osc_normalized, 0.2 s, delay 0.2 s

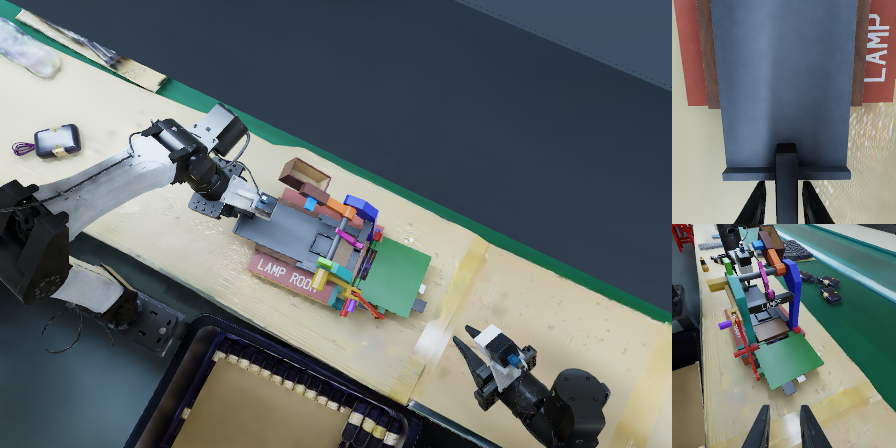R 209 -170 204, 37 84 -41, 91 -41 0, 23. L 259 280 71, 2 -26 -97, -100 -6 0, 29. Camera 64 -26 1053, 24 12 -96, 45 -89 0

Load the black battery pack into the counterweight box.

[0.000, 0.000, 0.000, 0.000, 0.000, 0.000, 0.51, -0.014, 0.060, 0.111, 0.000, 0.000, 0.000, 0.38]
